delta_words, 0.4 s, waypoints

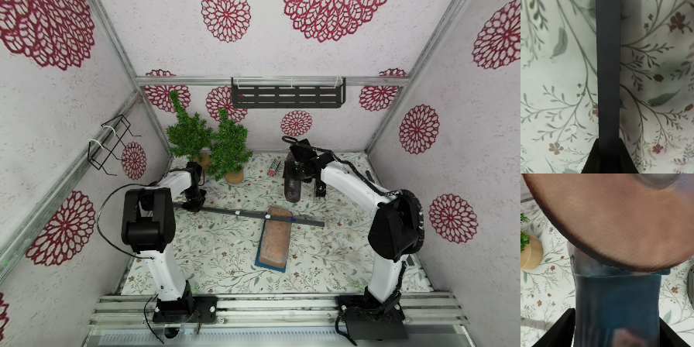R 137 631 514, -15 83 54, 97 23 -7, 67. L -280 759 421, -10 99 3, 23 -1 97, 14. Camera 795, 0 77 63, 100 0 0

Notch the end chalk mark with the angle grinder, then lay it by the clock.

R right 26 down 79 away 35 tipnear 3 tipright 22 close 40 L right 0 tipaway 0 close 14
